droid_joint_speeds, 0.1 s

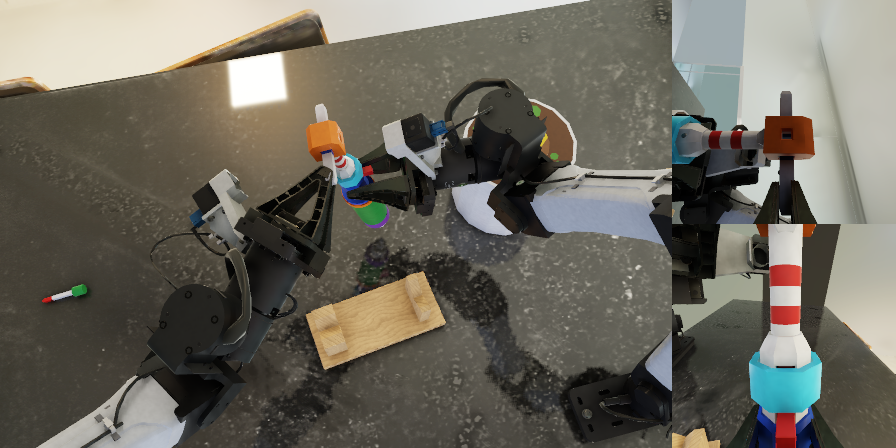R joints 25 101 46 54 -59 -5, 320 -37 219, 10 100 -1, 99 -10 8, 30. L joints -56 81 42 50 -10 -95, 273 0 330, 69 -70 19, -5 21 98, 9. Camera 5 8 844, 39 -2 -92, -24 -97 -8

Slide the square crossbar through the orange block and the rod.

[-0.01, 0.02, 0.01, -0.01, 0.03, 0.01, 1.00, 0.00, 0.01, 0.03, -0.02, 0.00, 0.00, 1.00]
